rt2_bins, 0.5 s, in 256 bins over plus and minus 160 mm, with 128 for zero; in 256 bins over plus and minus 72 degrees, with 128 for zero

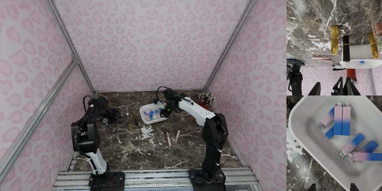R 388 -79 131, 17 29 -94, 86 -51 -1, 47. L 333 231 141, -1 -67 -74, 100 1 -2, 38. Camera -90 77 893, 66 -1 -75, -2 -100 -1

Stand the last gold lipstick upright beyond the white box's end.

0 128 128 128 128 128 128 127 128 128 128 128 128 128 152
